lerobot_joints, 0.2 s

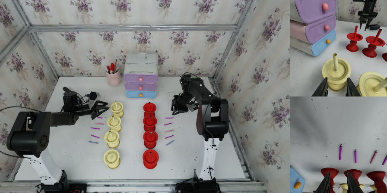R joints 2 120 96 -66 -20 88, 398 -230 67, -1 33 -94, -100 -8 -2, 28. L joints -1 103 49 25 61 27, 399 152 119, 40 -88 -26, -91 -42 2, 31. Camera -139 -54 861, 63 -1 -77, -1 -100 1
{"right_j1.pos": 2.4, "right_j2.pos": 120.5, "right_j3.pos": 96.4, "right_j4.pos": -66.0, "right_j5.pos": -19.6, "right_j6.pos": 87.6, "right_grip.pos": 30, "left_j1.pos": -0.9, "left_j2.pos": 102.7, "left_j3.pos": 48.7, "left_j4.pos": 25.3, "left_j5.pos": 60.8, "left_j6.pos": 27.0, "left_grip.pos": 33}

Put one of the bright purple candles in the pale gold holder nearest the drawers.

{"right_j1.pos": 2.4, "right_j2.pos": 121.0, "right_j3.pos": 96.9, "right_j4.pos": -67.3, "right_j5.pos": -19.6, "right_j6.pos": 88.0, "right_grip.pos": 29, "left_j1.pos": -0.9, "left_j2.pos": 102.7, "left_j3.pos": 48.7, "left_j4.pos": 25.3, "left_j5.pos": 60.8, "left_j6.pos": 27.0, "left_grip.pos": 32}
